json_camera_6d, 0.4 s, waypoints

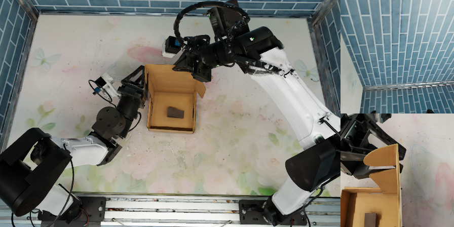R 18 -124 684, -72 12 68, 5 -97 23, 2. L -78 -116 731, 37 -90 23, -5 -27 -96, 42. Camera 839, 0 -36 -93
{"right": {"position": [0.018, -0.124, 0.684], "rotation": [-0.688, -0.203, -0.696, 0.054, -0.972, 0.230], "gripper": 0.002}, "left": {"position": [-0.078, -0.116, 0.731], "rotation": [-0.927, -0.344, 0.150, -0.054, -0.272, -0.961], "gripper": 0.042}}

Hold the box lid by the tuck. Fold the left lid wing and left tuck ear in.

{"right": {"position": [0.018, -0.124, 0.684], "rotation": [-0.688, -0.203, -0.696, 0.054, -0.972, 0.230], "gripper": 0.000}, "left": {"position": [-0.078, -0.117, 0.727], "rotation": [-0.924, -0.349, 0.153, -0.060, -0.264, -0.963], "gripper": 0.043}}
